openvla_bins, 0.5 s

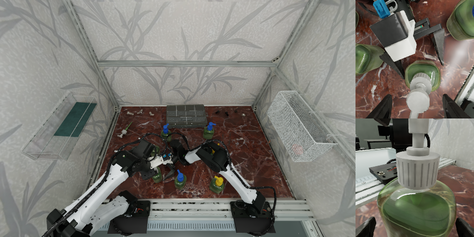R -111 315 839, -71 57 -42, -71 -55 44, 91. L -126 254 748, 26 41 88, 41 78 -48, 58. Camera 886, -1 -64 -77

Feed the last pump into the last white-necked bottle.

129 124 124 131 126 131 252 124 76 123 157 139 112 140
